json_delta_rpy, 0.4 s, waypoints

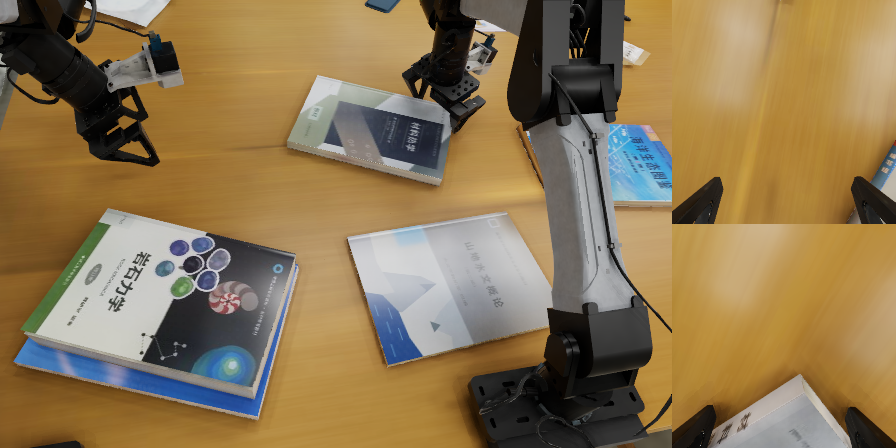R 518 -333 16, 11 -15 -98, -89 -46 -2, 95. L 417 158 87, 8 -47 -88, -98 -20 1, 95. Camera -112 28 567, 58 -18 -80, -18 -98 9

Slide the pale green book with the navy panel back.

{"right": {"position": {"x": -42.6, "y": 78.7, "z": 2.0}, "rotation": {"roll": 10.2, "pitch": 7.3, "yaw": -1.4}}, "left": {"position": {"x": 0.1, "y": 0.6, "z": 0.2}, "rotation": {"roll": 0.5, "pitch": -0.2, "yaw": 0.2}}}
